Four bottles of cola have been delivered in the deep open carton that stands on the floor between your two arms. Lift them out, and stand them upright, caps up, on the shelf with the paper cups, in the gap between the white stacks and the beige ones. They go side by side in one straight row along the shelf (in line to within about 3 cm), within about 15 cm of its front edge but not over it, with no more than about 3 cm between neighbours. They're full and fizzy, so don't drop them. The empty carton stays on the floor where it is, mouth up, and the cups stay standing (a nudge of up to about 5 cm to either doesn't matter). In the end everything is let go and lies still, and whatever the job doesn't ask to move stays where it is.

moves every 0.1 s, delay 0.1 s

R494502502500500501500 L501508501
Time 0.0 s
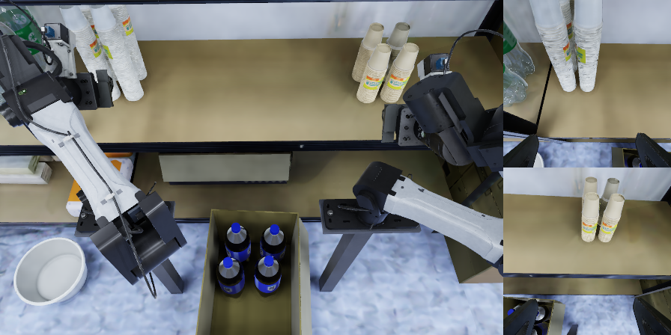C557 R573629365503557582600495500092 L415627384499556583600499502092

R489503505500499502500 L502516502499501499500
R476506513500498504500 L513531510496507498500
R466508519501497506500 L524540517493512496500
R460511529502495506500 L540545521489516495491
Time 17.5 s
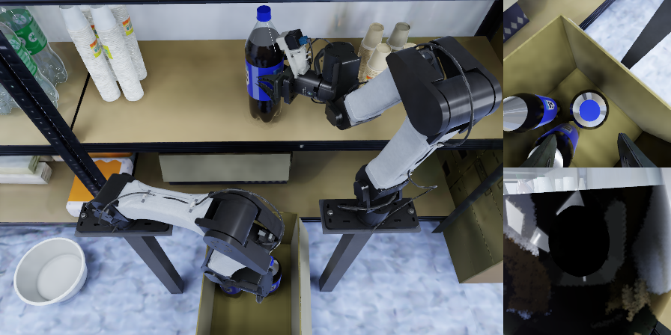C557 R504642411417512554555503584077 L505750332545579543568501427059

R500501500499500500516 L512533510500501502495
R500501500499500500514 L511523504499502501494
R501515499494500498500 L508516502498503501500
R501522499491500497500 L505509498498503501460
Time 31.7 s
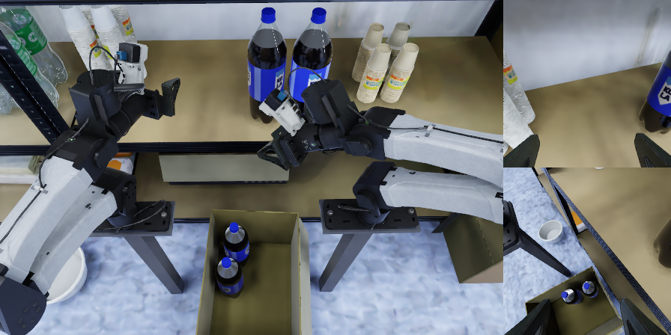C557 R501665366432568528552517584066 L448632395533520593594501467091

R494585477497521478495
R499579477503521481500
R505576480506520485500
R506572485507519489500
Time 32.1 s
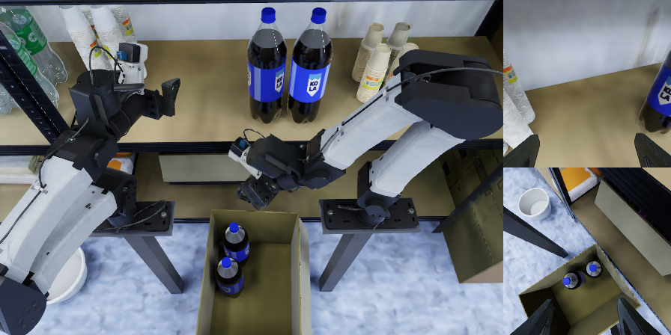C557 R494691354450581531561508579062 L448632395533520593594501467091

R505569492507519494500
R502569495506517497500
R504573501506515498500
R508577506505513498500
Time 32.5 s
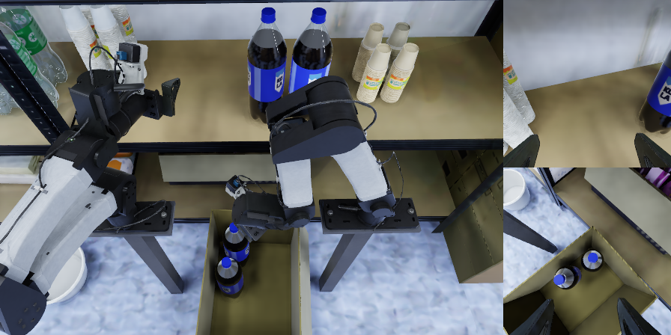C557 R491719348457581540571503570062 L448632395533520593594501467091

R506572516505510498500
R504565524504507497500
R503547524504505497500
R507534523504503496500
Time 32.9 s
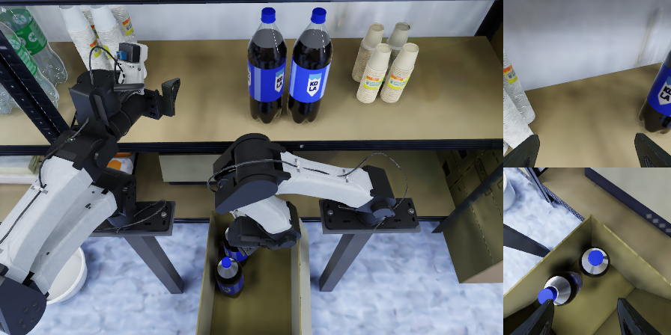C557 R488738352458580544576504565062 L448632395533520593594501467091

R511519513504500495500
R513511508503500495500
R514506505502500495500
R513506505502500495500
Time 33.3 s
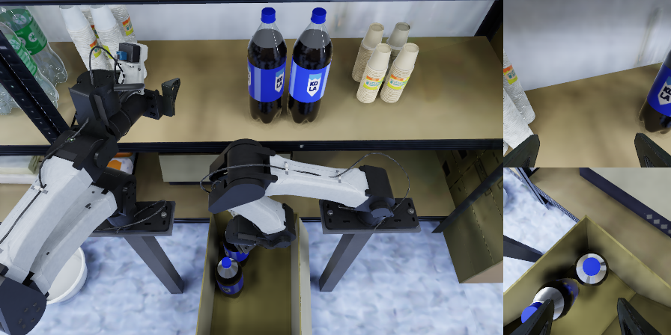C557 R488741354458579545576503565062 L448632395533520593594501467091

R514505505502500495500
R514505505502501496500
R513505504502501496500
R510503504502501497500
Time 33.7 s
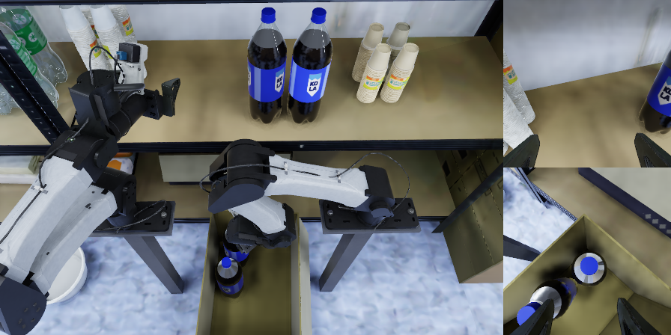C557 R489742354460580545576501566062 L448632395533520593594501467091

R507501503
R506500503
R505500502
R504500501
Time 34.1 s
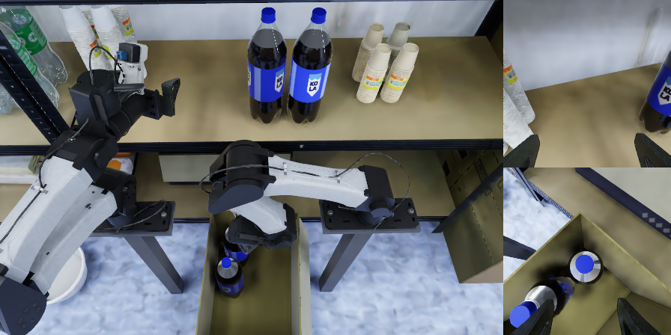C557 R490742355461580546576499565062 L448632395533520593594501467091

hold
hold
hold
hold
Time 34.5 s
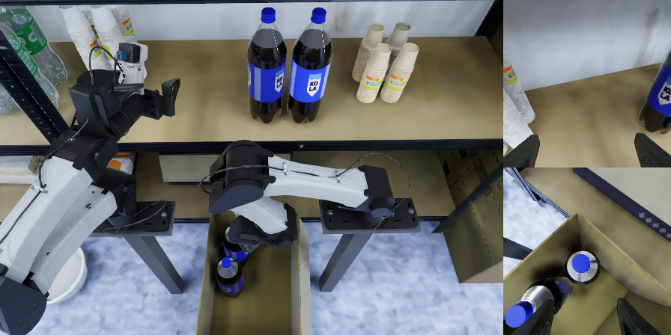C557 R491742355462580547576499565062 L448632395533520593594501467091

hold
R496506502
R493512504
R484525510
R475533515
R474534516499499501492
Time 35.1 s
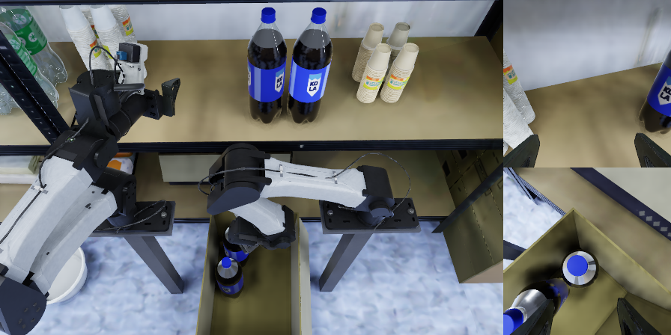C557 R488751359463579549577497563060 L448632395533520593594501467091

R477532514498498501492
R482523508498497500494
R486517505497497500500
R489509500497497501460
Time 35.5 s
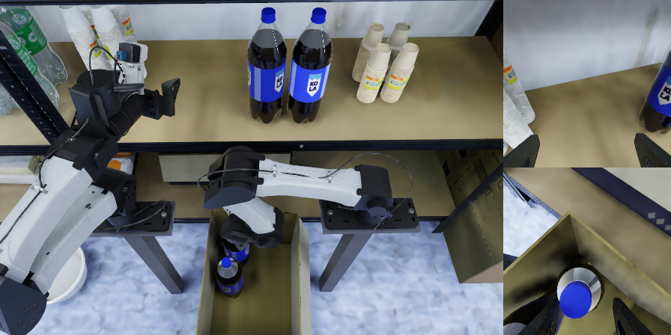C557 R484758363463579549577497563043 L448632395533520593594501467091

R490505499497497501460
R494503499498498500467
R494503499498498500472
R495503499498499501472
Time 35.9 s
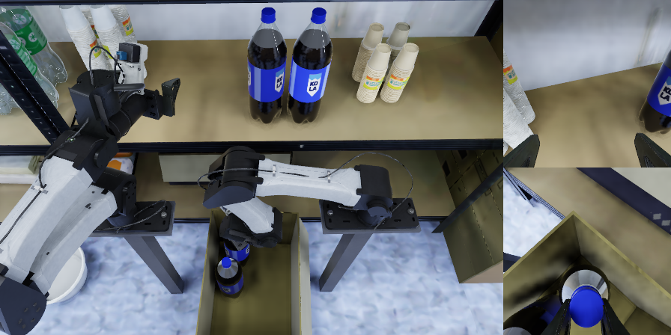C557 R483758363462579548577497564029 L448632395533520593594501467091

R495503499498499501472
R495496500499499502490
R495490501500499502490
R495474501501500503490
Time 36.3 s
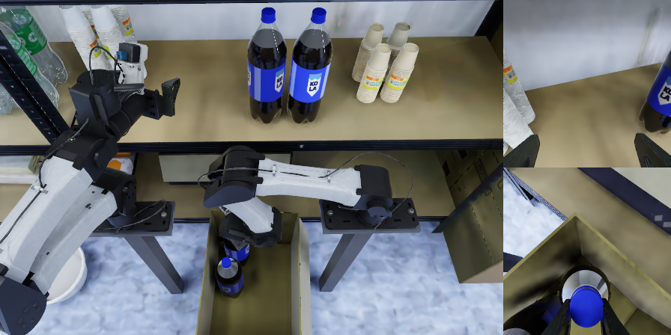C557 R483758363462580547576498565028 L448632395533520593594501467091

R495458502502500503490
R492435503502500504490
R481413508505502507490
R468398513507503511490
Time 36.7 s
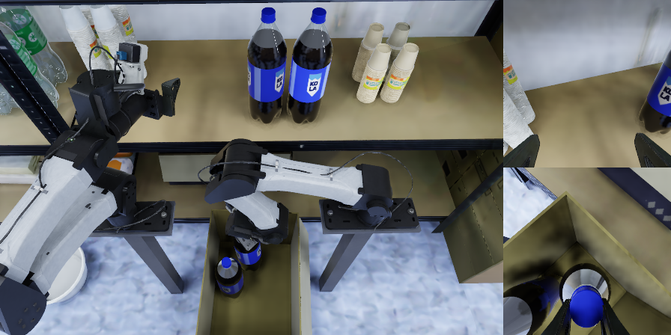C557 R493748359472587541573492568028 L448632395533520593594501467091

R456391516509503516490
R454389516509503518490
R462392514509503516490
R475397513509503513490
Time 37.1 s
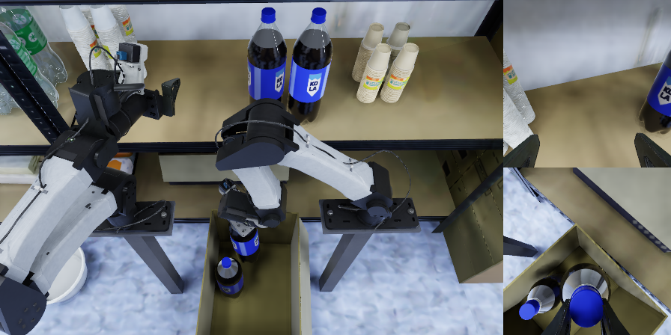C557 R485721360466584541574496568028 L448632395533520593594501467091

R483401512508503511490
R485402511508503511490
R481399512508503512490
R478395513509503515490
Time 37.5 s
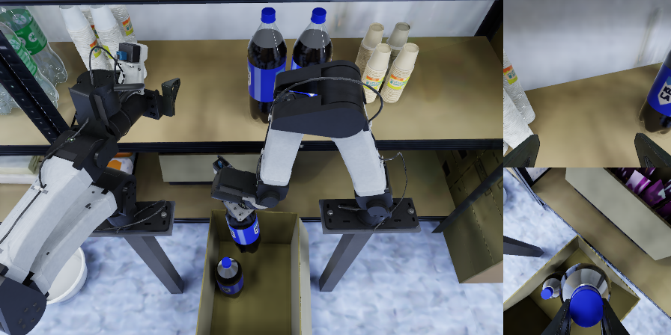C557 R488701360471586541573493568028 L448632395533520593594501467091

R474392513509503517490
R475389515509502518490
R478386516509501519490
R489386517509500520490 L506501499500503500500
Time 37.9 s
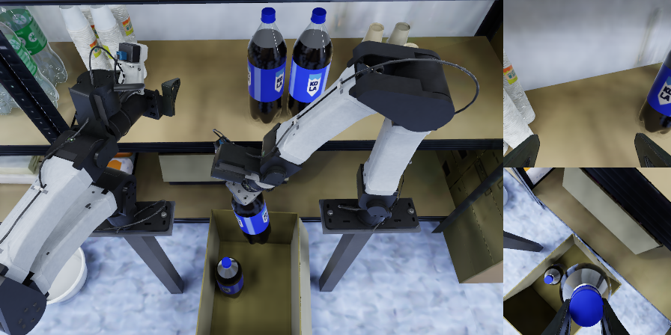C557 R492680360473588540573491567028 L448632395533520593594501467091

R500390517508499519490 L512502498500505499500
R514397517508497517490 L527504495500512499500
R522403517508495516490 L540509492499517499500
R526405517508494516490 L549513486498522499500
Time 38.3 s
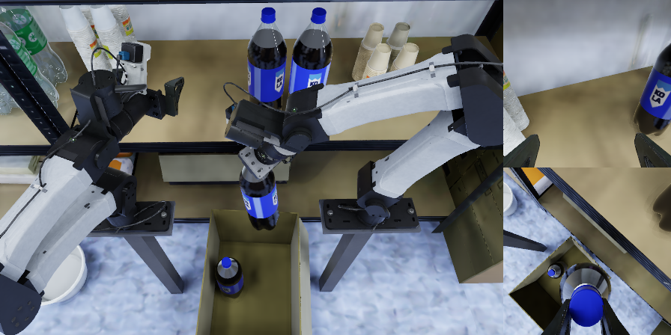C557 R503659363471588538573494568028 L454631395541515590591501458091

R526405516508492516490 L553516481497524499500
R521399514509492517490 L554515474497525499500
R518395511509491517490 L554516470497526500500
R510392509510491517490 L552516464497526500500
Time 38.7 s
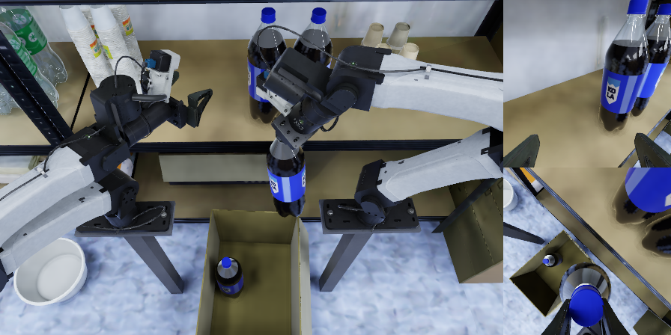C557 R518637367470589535571496570028 L474634387567514573574499433091

R505393507510492517490 L550516460497526500500
R498403505511493516490 L551513453498525500500
R494414504510494514490 L551510449499523500500
R492432502509495513490 L546504452501514500500
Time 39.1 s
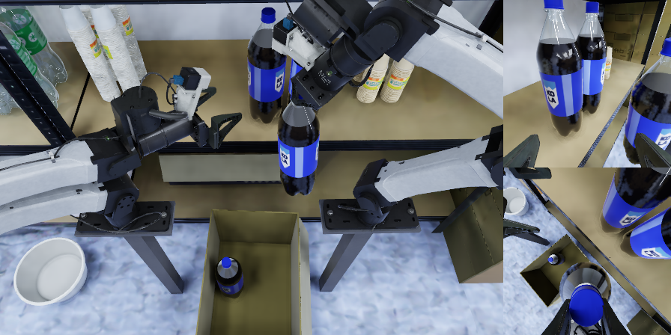C557 R520616368465587535568498573028 L491635373585511551552498415091

R494444501508497512490 L539501459502505501500
R495456500508498512490 L526499474502497501500
R496463500508499512490 L516494487502493500500
R497467501509499513490 L508487499502492498500
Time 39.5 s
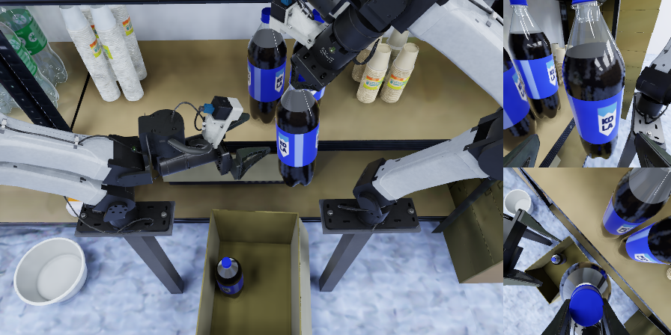C557 R519611369465588533567498574028 L503639359589513544544501410091

R497467500509499513490 L504485503501494497500
R497467500509499512490 L502486504501495497500
R497467500509499512490 L503488501501498497500
R498470500508499512490 L504488500500499497500
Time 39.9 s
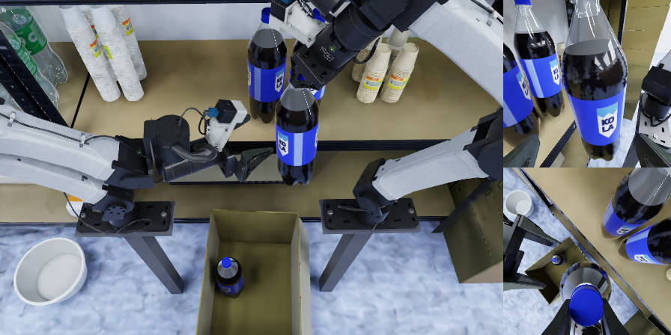C557 R518607369461585536567499575028 L503638360587512548548502412091

R500477500507500509490 L505489499
R500486499504499505490 L504491499
R500495500 L503495499
L501498499
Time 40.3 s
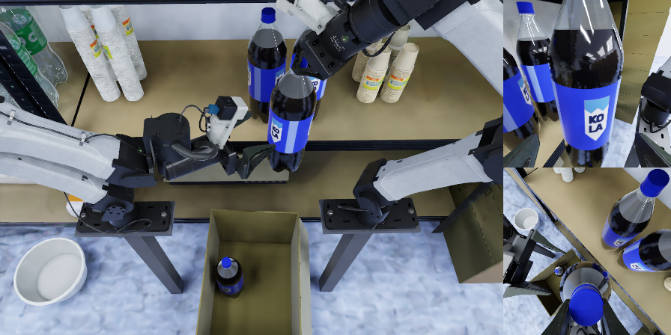C557 R519602369456580539566500575028 L504635360587510548548501412091

hold
hold
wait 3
L505500503
L509501507
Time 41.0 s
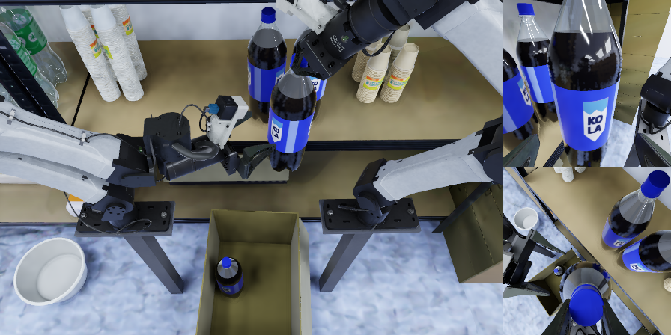C557 R519603369456581539566500575028 L504635360587510548548501412091

L520500513
L527504518
L531504517
L529504514500503502500
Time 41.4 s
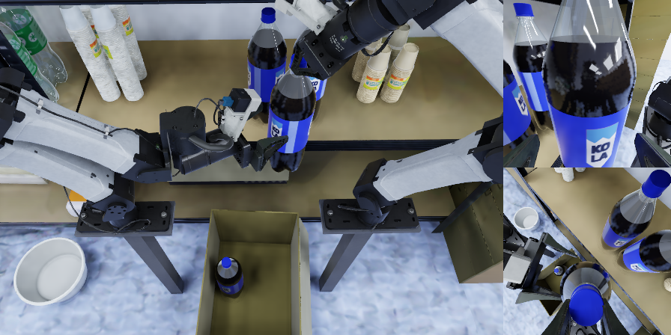C557 R518603369456581539566500575028 L512636366586510550550500414091

L525501510501503501500
L520501509
L514503506
L509502505
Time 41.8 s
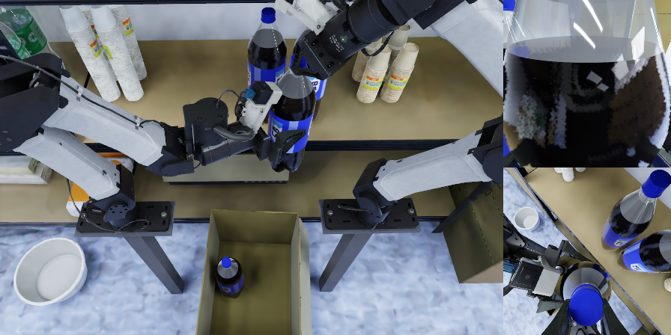C557 R518603369456581539566500575028 L519636369587510549549500413091

L505502503
L502501503
L501502502501501501460
L500502502501501501460
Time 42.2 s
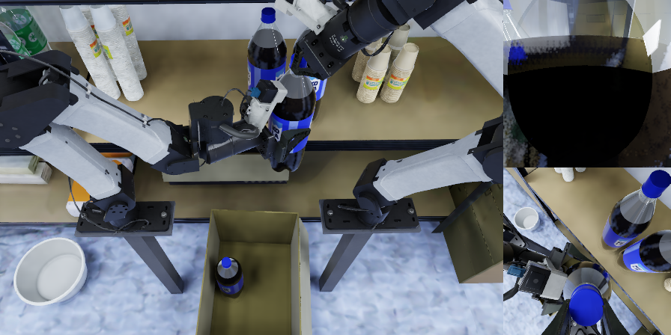C557 R518603369456581539566500575028 L520636370586511549550500413077

L501501501501502501460
L501501500501502501460
L501501499501502501460
R499500500500500500533
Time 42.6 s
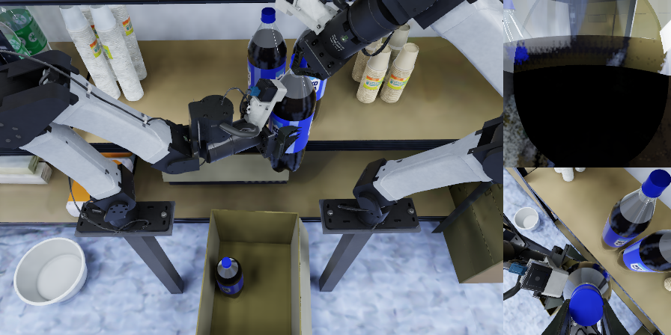C557 R518602369456581539566500575031 L520636370587511549549500413076

R499500500500500500533
R500502500499500500525
R506523496494500492500 L500480501502500493490
R503526497493500491500 L503463505503498487490
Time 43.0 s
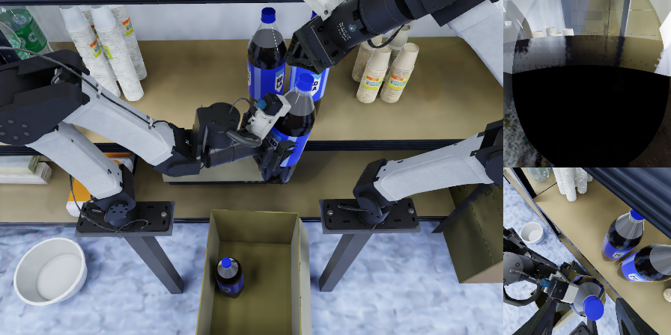C557 R518596369449574544566501575059 L520646368587523545545503411076

R501523498494500492500 L502464505503497488490
R504516492496500495500 L496471507502498491490
R508507486498500497500 L492477509502498493490
R499520480500498500500 L480483516501498495490
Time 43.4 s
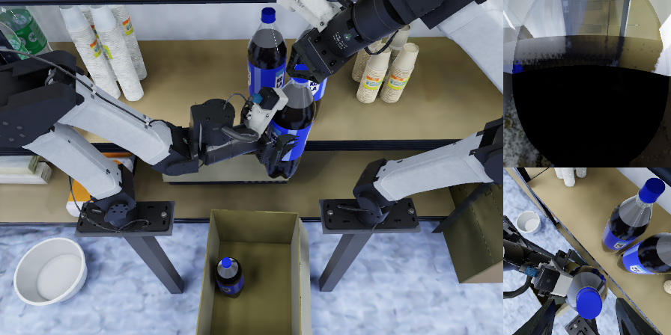C557 R518603366454580538563500577059 L518638371587513547548501412076

R491533478502497502500 L470492519
R479552480502498503500 L456499522
R472561485502500502500 L448507523500503502490
R465563487501503501500 L447510523499505503490
